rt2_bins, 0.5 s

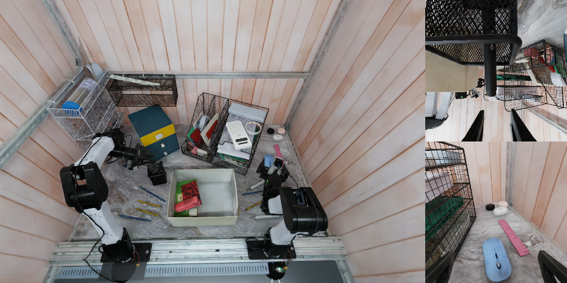R 357 -371 122, 93 -35 -10, -35 -93 -5, 97. L 367 226 167, 10 -83 -55, 99 12 -1, 31. Camera -120 -55 886, 63 -1 -77, -2 -100 0

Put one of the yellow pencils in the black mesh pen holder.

0 128 128 128 128 128 128 0 75 165 117 193 116 93 174
